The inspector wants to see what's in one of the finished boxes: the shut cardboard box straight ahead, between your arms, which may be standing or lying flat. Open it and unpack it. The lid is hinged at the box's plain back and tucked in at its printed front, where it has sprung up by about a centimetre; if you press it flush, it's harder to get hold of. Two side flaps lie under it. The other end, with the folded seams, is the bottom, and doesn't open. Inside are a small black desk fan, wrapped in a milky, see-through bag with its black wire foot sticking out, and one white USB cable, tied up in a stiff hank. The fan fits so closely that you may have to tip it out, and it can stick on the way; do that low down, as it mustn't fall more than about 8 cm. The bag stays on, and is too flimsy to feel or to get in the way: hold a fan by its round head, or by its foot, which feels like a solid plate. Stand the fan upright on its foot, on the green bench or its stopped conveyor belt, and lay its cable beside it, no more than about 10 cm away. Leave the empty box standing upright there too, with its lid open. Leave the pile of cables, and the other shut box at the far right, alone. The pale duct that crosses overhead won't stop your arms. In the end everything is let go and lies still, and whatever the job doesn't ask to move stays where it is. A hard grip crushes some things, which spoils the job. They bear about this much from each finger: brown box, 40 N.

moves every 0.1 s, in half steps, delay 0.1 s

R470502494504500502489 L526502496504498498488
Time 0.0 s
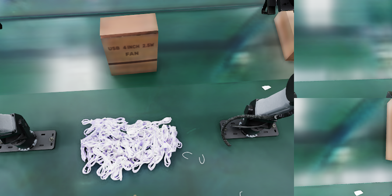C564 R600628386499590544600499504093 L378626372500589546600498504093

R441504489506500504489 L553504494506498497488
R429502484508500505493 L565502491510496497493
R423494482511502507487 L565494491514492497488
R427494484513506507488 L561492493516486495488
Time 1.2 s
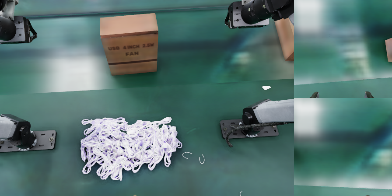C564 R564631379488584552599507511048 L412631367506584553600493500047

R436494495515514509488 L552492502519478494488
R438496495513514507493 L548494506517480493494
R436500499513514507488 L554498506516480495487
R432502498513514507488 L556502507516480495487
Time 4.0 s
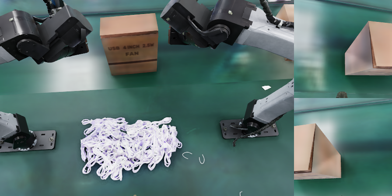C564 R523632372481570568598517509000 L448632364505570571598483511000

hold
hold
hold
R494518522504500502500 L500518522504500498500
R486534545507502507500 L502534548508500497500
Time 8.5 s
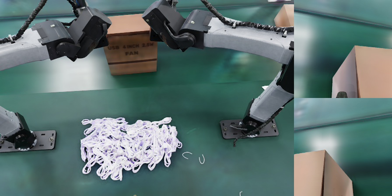C564 R510645389483561577598519506000 L458645383503562579598481511000

R476462496495496510500 L516460503497500492500
R476452496495494512500 L516452503499502488500
R478442498495494514500 L514452503499502488500
R482434504495496512500 L509454507495504492500
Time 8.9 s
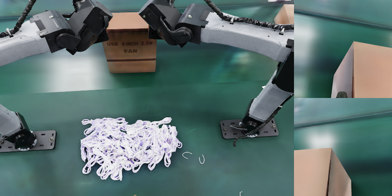C564 R509643389484565574598517506000 L458638385503562578597479513000

R485426513495496512500 L507460507490504495500
R493434517493496507500 L505470510486506497500
R493446515490494503500 L505484510482508503500
R492458519488492499500 L503496512478510504500
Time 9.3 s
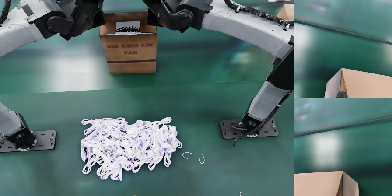C564 R508633392482565574597523504000 L458627388504560580595473515000

R494464526488494499500 L505502514475512508500
R495474516492494499500 L504512502479512508500
R496480504496494502500 L507518491483512509500
R496482496500492502500 L506524480487512507500
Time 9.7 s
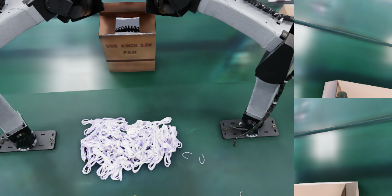C564 R508629396482570570597522502000 L457624393504565576595474517000

R496484496502494502500 L507524483489512507500
R498484496502494502500 L507524483489512507500
R498484496502494502500 L507524483489512507500
R498484496502494502500 L507524485490510505500
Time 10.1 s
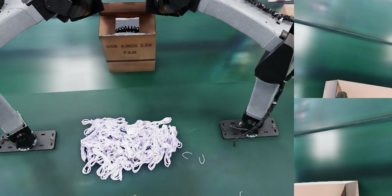C564 R508629396482570569597522503000 L457624393504565576595474517000

R498484496 L507522485490510505500
R498484496 L507522485490510505500
R498486498 L507522485490510505500
R498486498 L507522485490510503500
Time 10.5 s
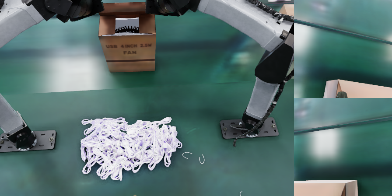C564 R507629396481570568598521505000 L457624393504565575595475516000

R498486498 L507522485490508503500
R498486500 L507522485490508503500
R500486500 L509522485490508503500
R500488500 L509522485490508503500
R500488500 L507522485490508503500
R498488500 L507522485490508503500
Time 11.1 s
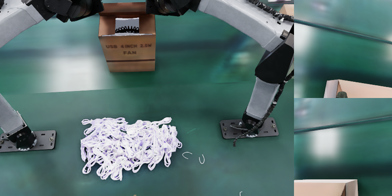C564 R507629395481571568598521506000 L457624393504566575596475516000

R498488502 L507524485490508503500
R498490504 L507524485490508503500
R500490504 L507524485490508503500
R500490504 L507524485490508503500
R498490504 L507524485490508503500
R498492504 L507524485490508503500
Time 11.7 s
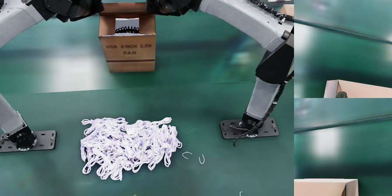C564 R508628395480571568597522506000 L457624393505566575595475516000

R498494504 L507524485490508503500
R498496504 L507524487492508505500
R498498504 L505522486492508505500
R498498504 L505522486492508505500
R498498504 L505522486492508505500
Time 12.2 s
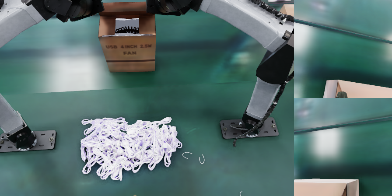C564 R507628395480570568597522506000 L458624393505566575596475515000

R498498504 L505522486492506503500
L505522486492506503500
L505522486492506503500
L505522486492506503500
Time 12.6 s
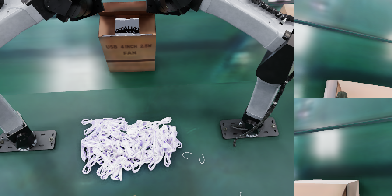C564 R507628395480570569597522506000 L458624393505566575596475515000

L505522486492506503500
L505522486492506503500
R528502500 L495512494492506503500
R560502501 L484502499492506503500
R568504502 L480500500492506503500
R564512499501486492500 L454500498498508504500
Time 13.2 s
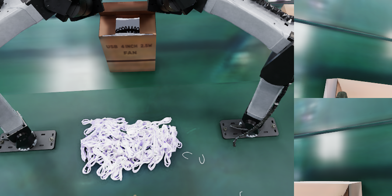C564 R509622395472564571594532509000 L459624392509568573596474512000

R558544499502474478500 L424502498503510508500
R557586495499464462500 L414504497515516511500
R558604499498460454500 L424494500525524510500
R552600498500456456500 L446488502531530511500
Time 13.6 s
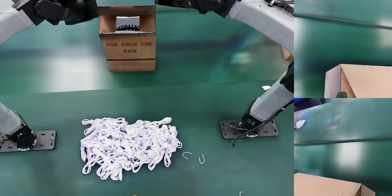C564 R509616394456553572589537527000 L456628390520569570596472500000

R551594494499454458500 L457490507535532511500
R551596490499452458500 L461494511535532511500
R547598488499452458500 L459498509535532511500
R545604486499452458500 L461496509535532511500
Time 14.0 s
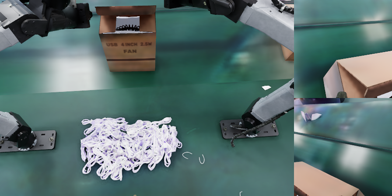C564 R511614394440545566579527554000 L455630388540558571592473471000

R543610486497452460500 L461494509535532509500
R542612483495450459500 L463496507535532509500
R542614483493450461500 L465500505535532509500
R540614479493450463500 L468502503533532509500
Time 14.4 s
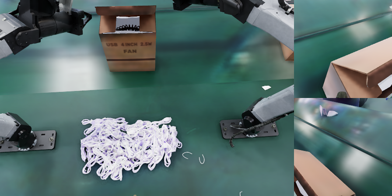C564 R512614394428540556566516573000 L455631387554549568584477450000

R540618477491450463500 L470502502533532509500
R538618473491450465500 L470504502534532507500
R538618473489450465500 L470506500534534507500
R536622475487450465500 L476508500534534507500
